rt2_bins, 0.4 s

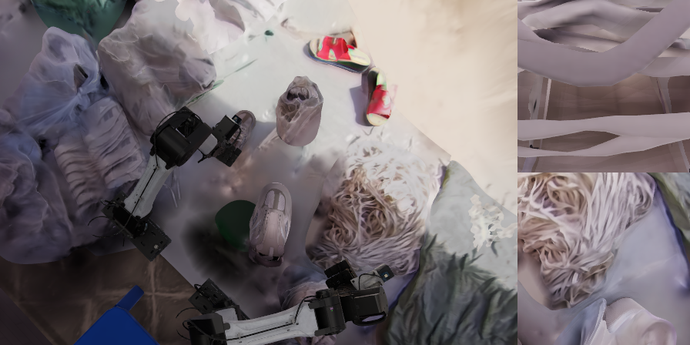R 303 -354 431, 46 -12 -88, -25 -97 0, 94. L 361 208 58, 21 7 -97, 13 -99 -4, 94. Camera 178 -137 1647, 13 12 -98, 70 -72 0

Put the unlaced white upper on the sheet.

0 128 128 128 128 128 128 0 116 127 195 129 132 108 0
